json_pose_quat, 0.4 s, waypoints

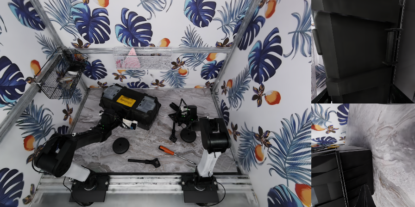R 415 -163 81, 54 73 -42, -27 -33 -91, 0. L 384 114 145, 75 -54 -39, -34 18 -92, 86. Camera -125 -60 894, 63 0 -78, 0 -100 0
{"right": {"position": [0.415, -0.163, 0.081], "rotation": [0.512, -0.798, 0.272, -0.162], "gripper": 0.000}, "left": {"position": [0.384, 0.114, 0.145], "rotation": [0.241, -0.401, 0.729, -0.499], "gripper": 0.086}}

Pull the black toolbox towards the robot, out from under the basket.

{"right": {"position": [0.415, -0.163, 0.080], "rotation": [0.514, -0.798, 0.270, -0.162]}, "left": {"position": [0.372, 0.107, 0.144], "rotation": [0.257, -0.372, 0.746, -0.488], "gripper": 0.070}}
